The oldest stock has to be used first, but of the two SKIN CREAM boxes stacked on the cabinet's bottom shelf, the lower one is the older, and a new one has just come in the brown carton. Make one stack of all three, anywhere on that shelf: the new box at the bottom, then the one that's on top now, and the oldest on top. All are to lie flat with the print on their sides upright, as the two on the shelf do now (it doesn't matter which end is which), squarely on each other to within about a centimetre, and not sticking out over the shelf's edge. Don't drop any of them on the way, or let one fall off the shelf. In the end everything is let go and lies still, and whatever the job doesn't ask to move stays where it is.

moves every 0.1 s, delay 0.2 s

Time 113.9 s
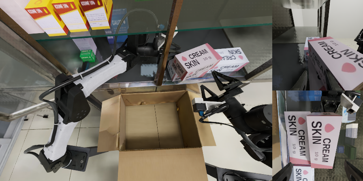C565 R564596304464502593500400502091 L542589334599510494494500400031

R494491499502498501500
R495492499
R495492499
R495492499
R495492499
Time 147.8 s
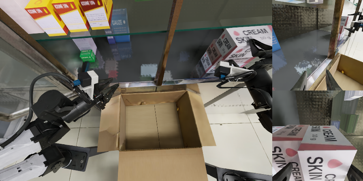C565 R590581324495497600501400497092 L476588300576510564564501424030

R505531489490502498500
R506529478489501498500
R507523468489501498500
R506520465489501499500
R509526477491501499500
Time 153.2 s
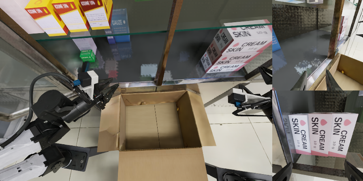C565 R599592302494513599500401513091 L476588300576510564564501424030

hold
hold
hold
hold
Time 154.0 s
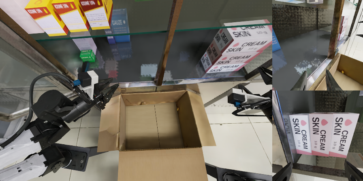C565 R599592302494514599500401514091 L476588300576510564564501424030

hold
hold
hold
hold
hold
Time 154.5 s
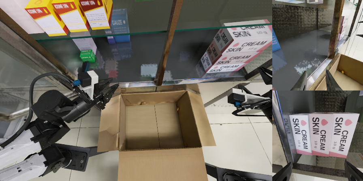C565 R599592302494514599500401514091 L476588300576510564564501424030

done
